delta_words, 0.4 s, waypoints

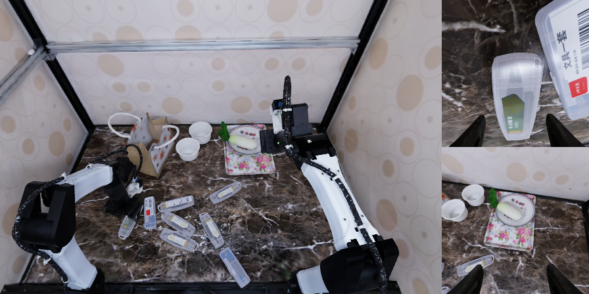R 162 580 532, -13 66 74, 98 -1 18, 71. L -339 850 390, 3 99 -17, 97 -7 -25, 66. Camera 882, 0 76 65, 100 0 0

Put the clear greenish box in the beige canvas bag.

R right 0 tipaway 0 open 1 L right 1 down 11 away 1 tipaway 1 ccw 1 close 4
